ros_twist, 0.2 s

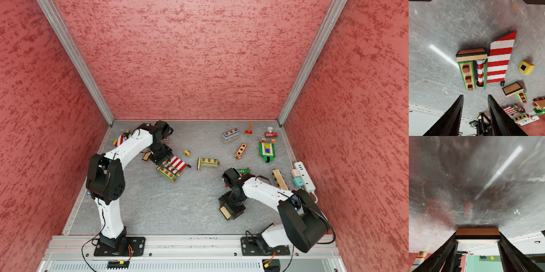R 136 -152 16, -19 28 -94, -82 -58 0, 62. L 348 146 99, -3 -15 -99, 74 -66 8, 42. Camera -122 -36 893, 63 -1 -77, -1 -100 1

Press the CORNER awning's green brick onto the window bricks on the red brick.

right_twist: {linear: {x: 0.000, y: 0.000, z: 0.000}, angular: {x: 0.00, y: 0.00, z: 0.00}}
right_gripper: {position: 0.050}
left_twist: {linear: {x: -0.004, y: -0.002, z: -0.031}, angular: {x: 0.01, y: 0.03, z: 0.03}}
left_gripper: {position: 0.042}
